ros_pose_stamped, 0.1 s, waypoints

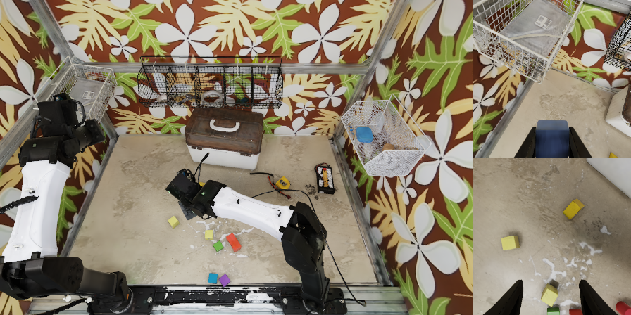R 272 82 164, 46 24 -86, 53 -85 4, 58. L 399 387 385, 77 28 -57, 39 -92 8, 28. Camera -108 -60 898, 62 0 -78, 0 -100 0
right_pose: {position: {x: 0.2719, y: 0.0817, z: 0.1644}, orientation: {x: -0.925, y: -0.269, z: -0.263, w: 0.056}}
right_gripper: {position: 0.0578}
left_pose: {position: {x: 0.3991, y: 0.3869, z: 0.3849}, orientation: {x: -0.863, y: -0.195, z: -0.462, w: 0.060}}
left_gripper: {position: 0.0275}

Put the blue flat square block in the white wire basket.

right_pose: {position: {x: 0.2627, y: 0.1193, z: 0.1423}, orientation: {x: -0.915, y: -0.311, z: -0.248, w: 0.072}}
right_gripper: {position: 0.0580}
left_pose: {position: {x: 0.4147, y: 0.4034, z: 0.4251}, orientation: {x: -0.828, y: -0.197, z: -0.522, w: 0.055}}
left_gripper: {position: 0.0000}
